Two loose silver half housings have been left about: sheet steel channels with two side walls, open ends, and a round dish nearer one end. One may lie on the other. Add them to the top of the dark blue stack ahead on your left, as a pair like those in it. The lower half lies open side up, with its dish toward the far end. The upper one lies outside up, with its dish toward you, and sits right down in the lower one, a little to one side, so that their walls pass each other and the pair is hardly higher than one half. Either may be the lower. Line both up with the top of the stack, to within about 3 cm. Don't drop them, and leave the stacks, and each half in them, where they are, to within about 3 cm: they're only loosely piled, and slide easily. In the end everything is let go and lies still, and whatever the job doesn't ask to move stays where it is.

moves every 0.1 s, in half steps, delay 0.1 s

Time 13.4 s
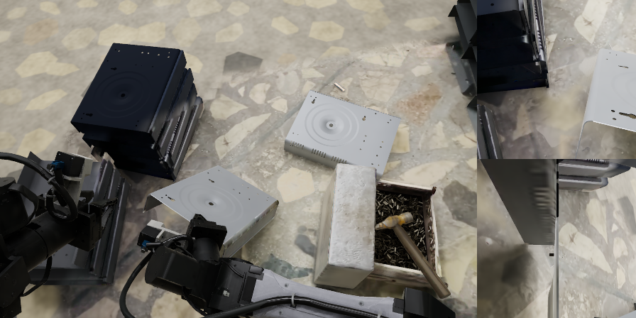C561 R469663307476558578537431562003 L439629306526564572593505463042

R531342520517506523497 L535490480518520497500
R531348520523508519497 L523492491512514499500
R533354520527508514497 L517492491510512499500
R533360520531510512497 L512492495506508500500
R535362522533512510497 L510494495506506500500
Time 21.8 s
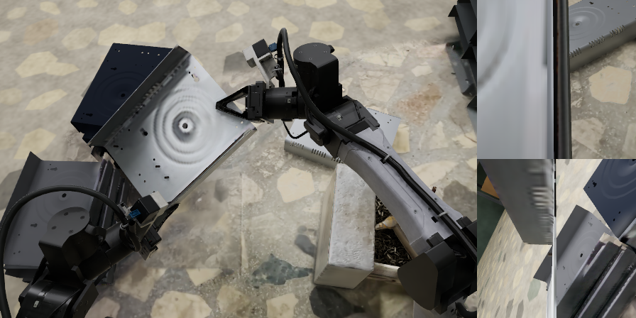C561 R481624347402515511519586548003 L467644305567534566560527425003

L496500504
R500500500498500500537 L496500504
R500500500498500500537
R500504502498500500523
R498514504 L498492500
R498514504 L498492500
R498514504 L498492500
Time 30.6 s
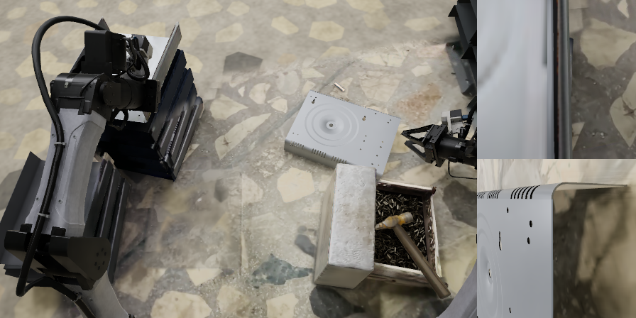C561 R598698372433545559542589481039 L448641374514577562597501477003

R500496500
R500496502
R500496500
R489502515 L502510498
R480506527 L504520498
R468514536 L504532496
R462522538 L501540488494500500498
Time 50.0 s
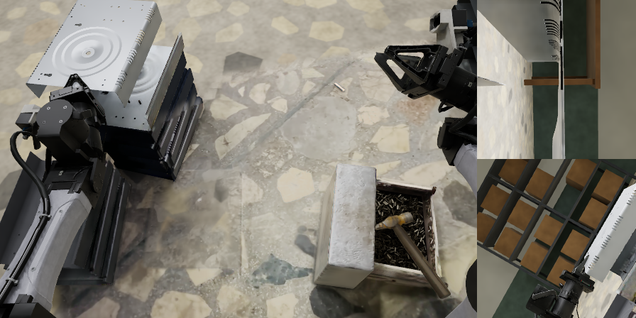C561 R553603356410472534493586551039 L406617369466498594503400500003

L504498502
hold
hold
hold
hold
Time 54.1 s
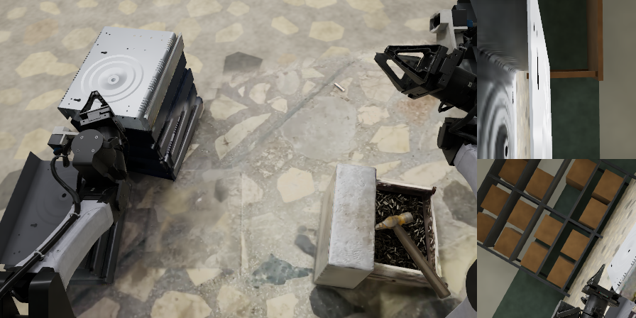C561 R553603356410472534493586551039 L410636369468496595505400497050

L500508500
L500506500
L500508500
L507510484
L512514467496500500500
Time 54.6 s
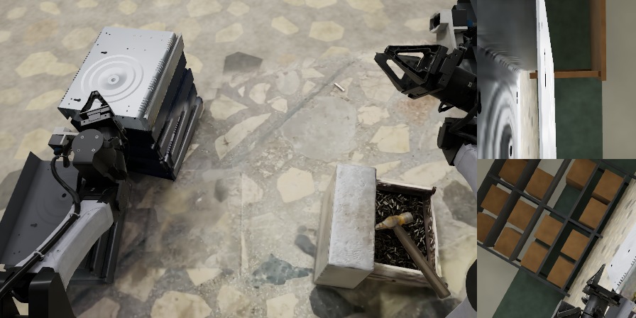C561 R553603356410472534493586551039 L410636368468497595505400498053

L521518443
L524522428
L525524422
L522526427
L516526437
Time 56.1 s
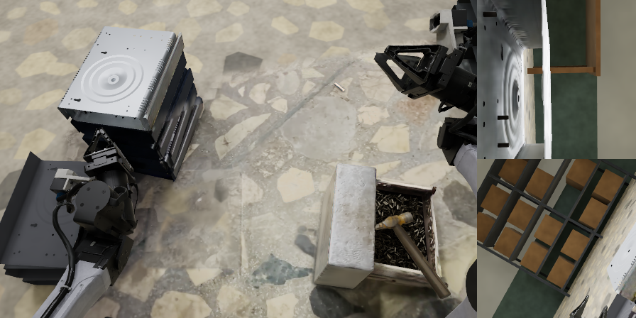C561 R553603356410472534493586551039 L419636342468496595504400497053

L504524492494500502500
L504524498494500502500
L502528500492500502500
L502528500492500502500
L502528500494500502500
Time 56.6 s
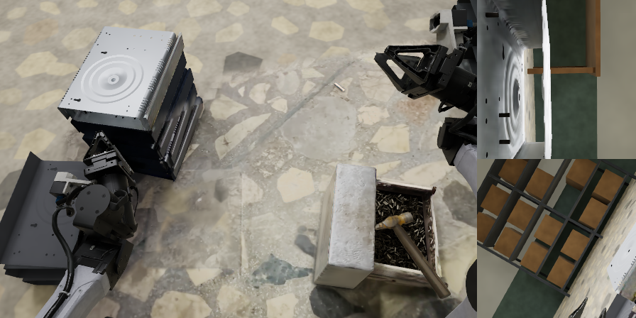C561 R553603356410472534493586551039 L419636341468496595504400497053

L502522502
L502514502
L502508502
L500506502
hold
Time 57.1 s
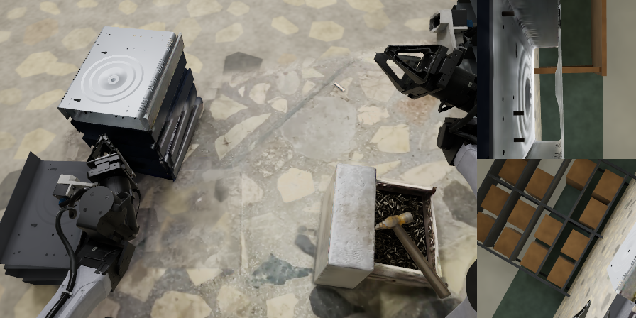C561 R553603356410472534493586551039 L420639341468498595504400499053

hold
hold
hold
hold
hold
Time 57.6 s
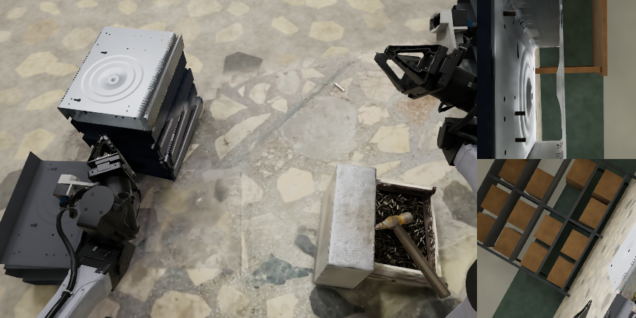C561 R553603356410472534493586551039 L420639341468498595504400500053

hold
hold
hold
hold
hold
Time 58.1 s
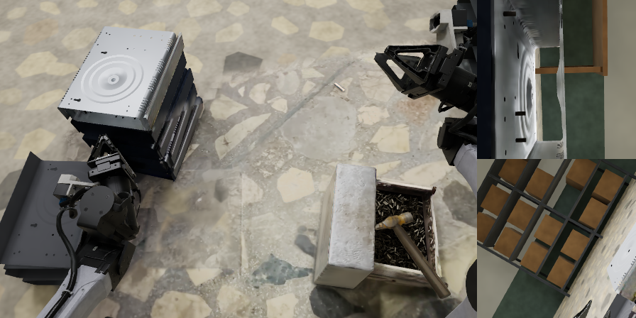C561 R553603356410472534493586551039 L420639341468498595505400500054

hold
hold
hold
hold
hold
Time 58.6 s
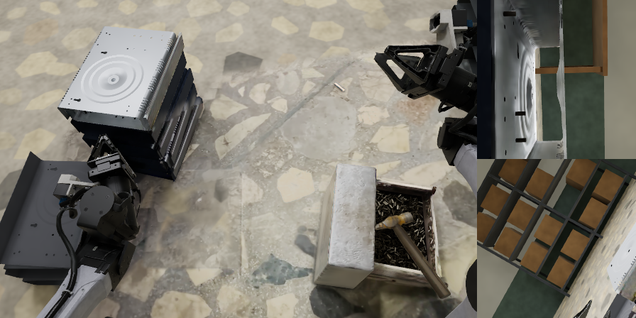C561 R553603356410472534493586551039 L420639341468498595505400500054

done
